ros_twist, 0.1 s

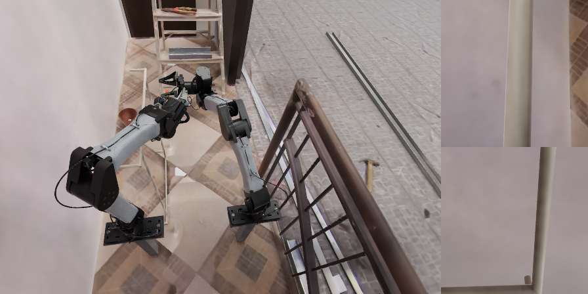R 522 92 633, 1 100 5, -1 -5 100, 80. L 314 179 639, 59 61 -54, 3 -68 -73, 20. Camera -257 8 1303, 55 -14 -82, -16 -99 7

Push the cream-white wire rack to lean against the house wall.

right_twist: {linear: {x: -0.009, y: -0.100, z: 0.001}, angular: {x: 0.00, y: 0.00, z: 0.00}}
right_gripper: {position: 0.080}
left_twist: {linear: {x: 0.042, y: 0.041, z: -0.014}, angular: {x: -0.57, y: 0.04, z: 0.02}}
left_gripper: {position: 0.020}
